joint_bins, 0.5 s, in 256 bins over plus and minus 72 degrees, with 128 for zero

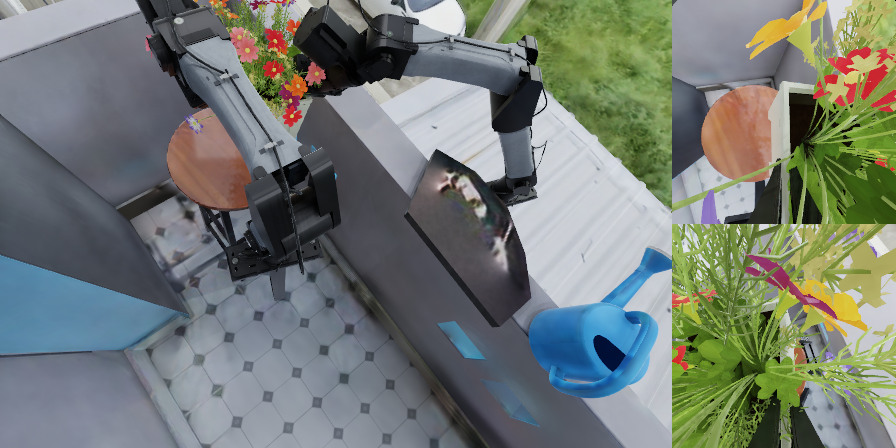R joints 66 129 129 -52 23 61, 289 188 212, 58 36 -73, 9 -92 -38, 8. L joints 16 71 71 -65 19 1, 283 335 232, 49 -19 -85, 12 -95 28, 8. Camera -199 342 769, 28 -23 -93, -30 -94 15

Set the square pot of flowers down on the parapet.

123 116 121 108 145 154 13 98 157 161 123 129 130 10
